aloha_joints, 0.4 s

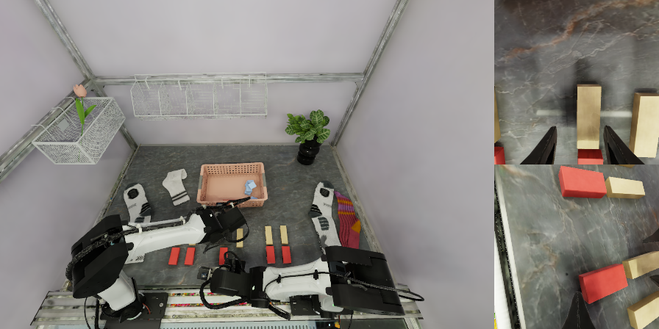R joints 84 88 35 -3 22 -6, 98 20 29, 42 48 -77, 91 -22 36, 0. L joints -59 102 64 -44 -15 -57, 214 37 35, 28 2 -96, 0 -100 -3, 48. Camera -50 -63 790, 64 -1 -77, -2 -100 0
[-1.023, 1.780, 1.121, -0.766, -0.262, -0.997, 0.51, 1.464, 1.530, 0.604, -0.052, 0.380, -0.110, 0.00]

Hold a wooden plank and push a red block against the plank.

[-1.021, 1.814, 1.098, -0.680, -0.266, -0.995, 0.51, 1.465, 1.571, 0.586, 0.007, 0.381, -0.101, 0.00]
